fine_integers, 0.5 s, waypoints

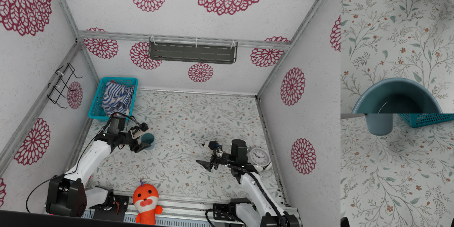R 233 -136 153, 32 87 -36, 94 -35 -1, 92. L 281 143 164, 32 -73 -61, -91 -42 3, 72. Camera -112 -1 972, 57 4 -82, 8 -100 1
23299,-13590,15280,-17826,-12269,-12075,9160,28051,14349,16373,20712,-13015,9915,7236

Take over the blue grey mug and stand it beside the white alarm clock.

23301,-13596,15260,-17823,-12276,-12080,9160,27075,-95,16901,14799,-17563,7418,6150
